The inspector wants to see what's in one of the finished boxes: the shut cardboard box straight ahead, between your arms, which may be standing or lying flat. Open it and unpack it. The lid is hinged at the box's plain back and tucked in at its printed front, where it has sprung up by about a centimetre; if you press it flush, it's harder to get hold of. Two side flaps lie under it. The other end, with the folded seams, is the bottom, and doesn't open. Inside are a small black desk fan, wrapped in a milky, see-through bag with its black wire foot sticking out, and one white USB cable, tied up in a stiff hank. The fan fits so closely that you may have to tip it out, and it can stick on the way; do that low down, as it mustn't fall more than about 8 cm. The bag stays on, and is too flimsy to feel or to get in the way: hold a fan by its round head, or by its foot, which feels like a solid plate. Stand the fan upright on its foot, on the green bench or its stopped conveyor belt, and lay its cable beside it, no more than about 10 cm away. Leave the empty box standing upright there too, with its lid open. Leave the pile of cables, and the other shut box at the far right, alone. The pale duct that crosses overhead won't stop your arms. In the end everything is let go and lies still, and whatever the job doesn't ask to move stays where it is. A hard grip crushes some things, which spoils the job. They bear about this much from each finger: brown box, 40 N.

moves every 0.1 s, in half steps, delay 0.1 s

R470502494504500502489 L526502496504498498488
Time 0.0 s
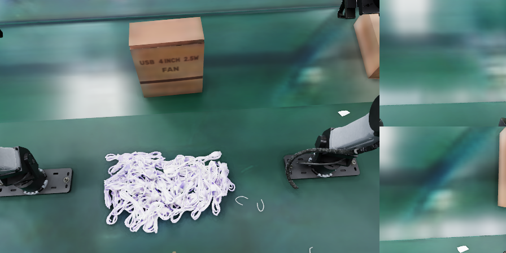C564 R600628386499590544600499504093 L378626372500589546600498504093

R441504489506500504489 L553504494506498497488
R429502484508500505493 L565502491510496497493
R423494482511502507487 L565494491514492497488
R427494484513506507488 L561492493516486495488
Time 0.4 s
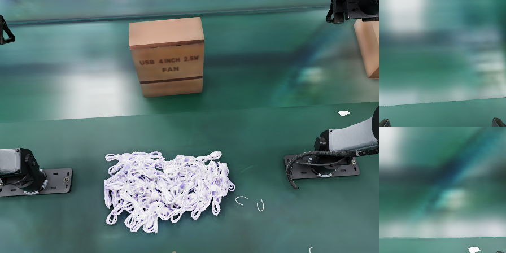C564 R591630385496589545600501507080 L387628371503589546600496500079

R431496486513508507494 L554494496514486495494
R431498488513510507488 L556496499516484495487
R431496488513512507488 L558496499516482495488
R437496491513510507493 L554496498516484495493
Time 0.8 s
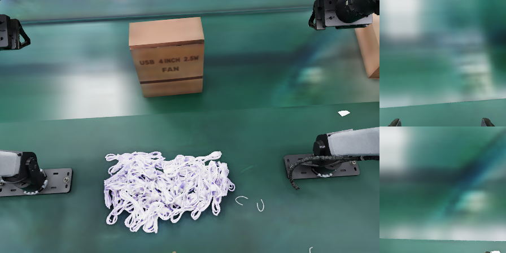C564 R578630381492587549599504510063 L399629369505587550600495500062

R437496491513512509487 L552494500517482493488
R434496493515514509488 L552494500519480494488
R436494493515512507494 L550492500518480496493
R434494493515512507488 L554492500519480494487
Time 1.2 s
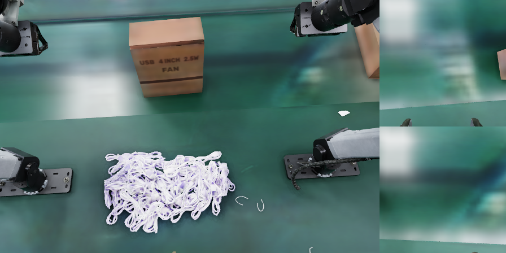C564 R564631379488584552599507511048 L412631367506584553600493500047

R436494495515514509488 L552492502519478494488
R438496495513514507493 L548494506517480493494
R436500499513514507488 L554498506516480495487
R432502498513514507488 L556502507516480495487
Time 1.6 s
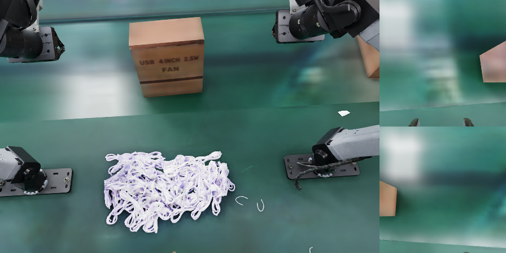C564 R552631375485581557599510512033 L423630365507581559599490502033

R436500499513512507493 L554502506516482495494
R432498498515512507487 L554500506517482493488
R434498501515512507488 L554498506517482493488
R436496501515510507494 L552496506516482495493
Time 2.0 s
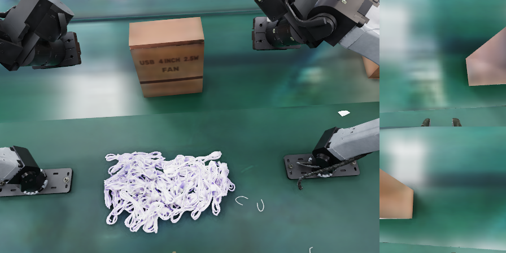C564 R539633373483578560598512512016 L434632364507578563599488504015

R459492505513510507500 L533494509514484495500
R467486507513510507488 L523486512514484495488
R469482506513510507488 L521480512515486493488
R466486503512508505500 L523480510514490495500
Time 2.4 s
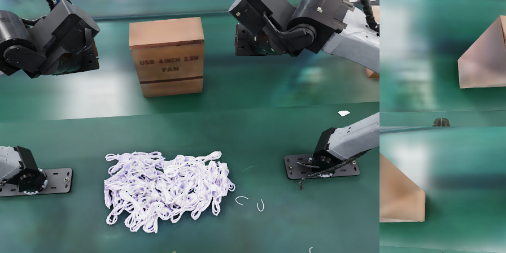C564 R531634372482576563598514511001 L441634363505576565599487507001

R468484503512506505500 L524484506512492495500
R475480506512506505500 L517484507510492495500
R481478506512506505500 L513482509510492497500
R481478506510504505500 L513482509510492497500
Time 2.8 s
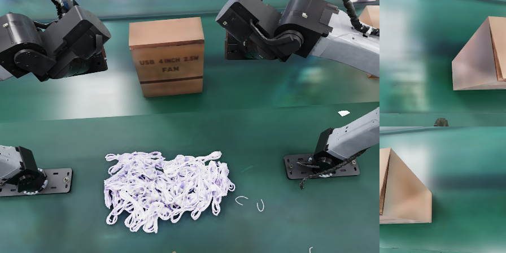C564 R527635371482574564598515511000 L445634363505574567599486508000

R481480506510504505500 L513484507510492497500
R480482504510504505500 L513484507510494497500
R484482505510504503500 L509484509510494497500
R490482505508504503500 L503482508508494499500
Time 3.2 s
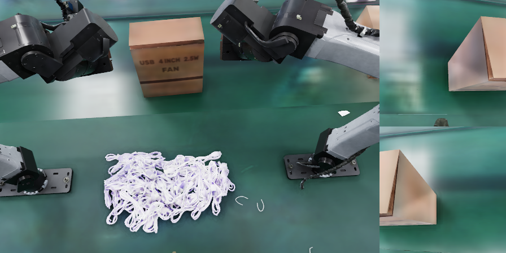C564 R524635371481573565598516511000 L448634363505573568598485509000

R495480508508504503500 L501482508508494499500
R497480508508504503500 L499484508508494499500
R497480508508504503500 L495486508508496501500
R497480508508504503500 L495486508506496500500
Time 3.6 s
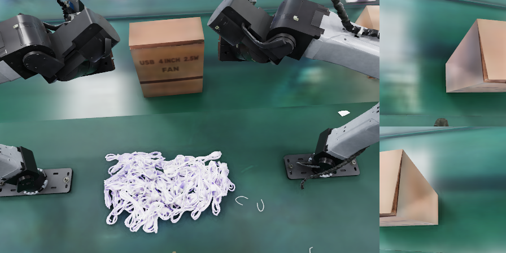C564 R523635371481573566598516510000 L449634363506572569598484509000

R498484506506502500500 L498488506506496500500
R500492504 L498490504
L498498502
hold
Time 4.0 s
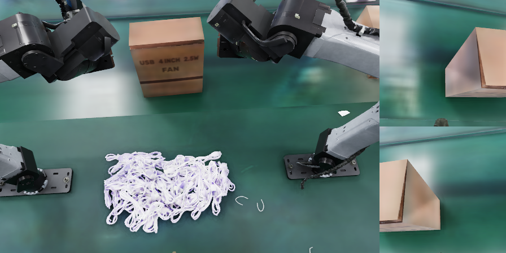C564 R523632372481570568598517509000 L448632364505570571598483511000

hold
hold
hold
R494518522504500502500 L500518522504500498500
R486534545507502507500 L502534548508500497500
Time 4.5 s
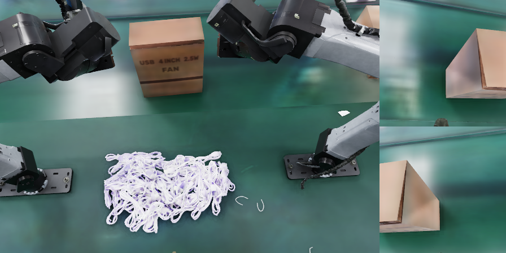C564 R522632372481570569598517509000 L449632364504570572598483511000

R481552565511502509500 L504550569512500495500
R480556575513502509500 L506546579517500491500
R472550576515500513500 L516536580519504488500
R466542569515498513500 L520528576519504486500
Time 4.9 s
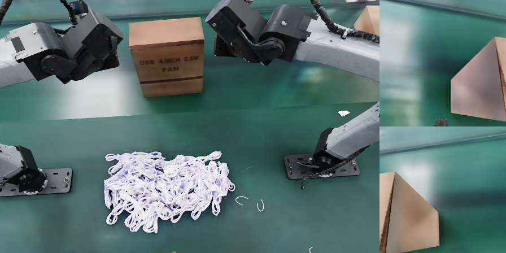C564 R521641382482566573598519507000 L447642374501566575598484514000

R469530554513496513500 L521516560517506485500
R467516531507494511500 L529508539511508489500
R467506513503494508500 L536504521507508493500
R466504503501494506500 L537502513502508494500
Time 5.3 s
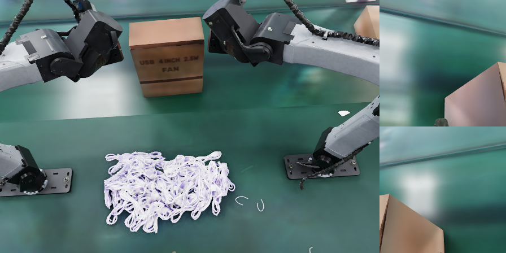C564 R518644388481561577597522507000 L448644381503561579597479513000

R468504501 L537502509500506496500
R464496499 L540494507502506494500
R464492499501498506500 L540488505502504494500
R466490499501500506500 L534490505502504494500
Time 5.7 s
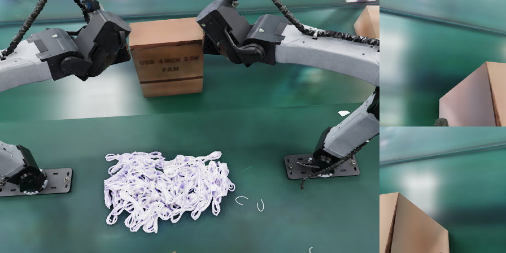C564 R514646388480562576597521509000 L452645382504562579597479511000

R480494500 L524492506502502494500
R484496501 L518494505
R486496501 L520494506
R482496501 L526494506
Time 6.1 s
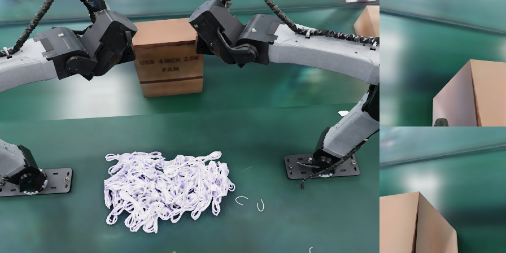C564 R510645388479561577597523509000 L456645383505561579597479510000

R480500498 L526494506
R482500499 L518494503
R482502497 L512494503
R480502494496496506500 L512496501
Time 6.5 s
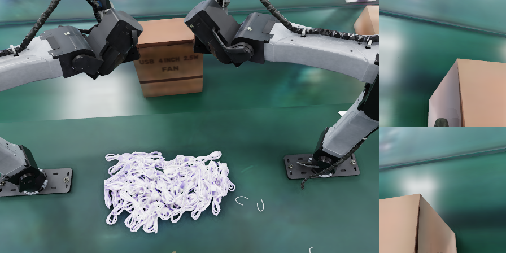C564 R511645389482560578598520507000 L458645383505561579597479510000

R480502494495494508500 L510496501
R478502494497494508500 L510496503
R478502494497494508500 L512496503
R480502494497494508500 L512496501
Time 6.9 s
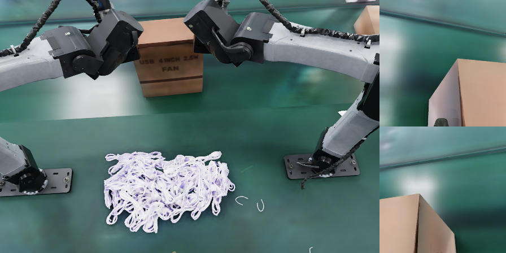C564 R511645389482561578598520507000 L458645383504561579597479511000

R480502494497494508500 L510496501
R482500497497496508500 L510496501
R482500497497496508500 L510496501
R482500497497496508500 L510496501
R482500497497496508500 L510496501
R482500497498496506500 L510496501
R484500497498496506500 L510496501
R484500497498496506500 L510496501
R484500497498496506500 L510496501
R484498497500496506500 L510496501
R484498497500496506500 L510496501
R484498497500496506500 L508496501
R484498497500496506500 L508496501
R480490496498496506500 L512488501
R476482494496496506500 L516480501498500496500
R476472496496496506500 L516470501496500496500
